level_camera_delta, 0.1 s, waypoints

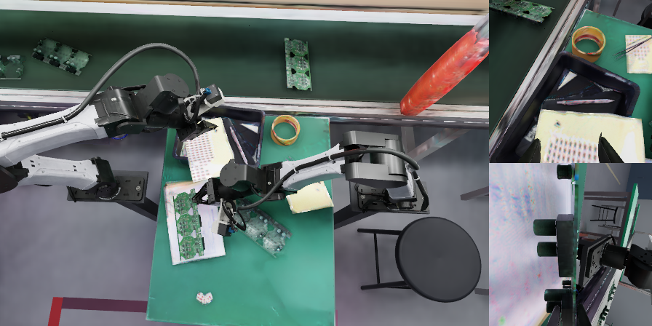R -123 905 169, -85 51 -14, -51 -86 -7, 12. L -86 768 347, 64 72 26, 36 2 -93, 44. Camera 962, 0 96 29, 100 0 0

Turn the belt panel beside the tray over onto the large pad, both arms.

R501514500501500498488 L502504502498499500501
